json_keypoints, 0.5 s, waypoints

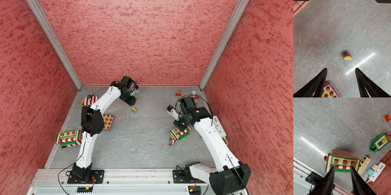R 249 -239 192, 33 10 -94, 68 -71 16, 37. L 475 73 112, 26 -20 -94, -63 -78 -1, 67. Camera -122 -36 893, 63 -1 -77, -1 -100 1
{"right": {"points": [209.5, -251.0, 305.0, 229.1, -218.7, 187.7, 267.9, -259.2, 196.7]}, "left": {"points": [443.4, 96.8, 225.6, 447.3, 39.0, 111.7, 502.4, 106.8, 112.8]}}

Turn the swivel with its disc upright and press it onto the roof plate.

{"right": {"points": [209.6, -251.2, 304.9, 229.1, -218.9, 187.6, 267.9, -259.3, 196.6]}, "left": {"points": [443.7, 72.9, 201.1, 430.0, 27.0, 83.0, 487.5, 91.1, 82.8]}}
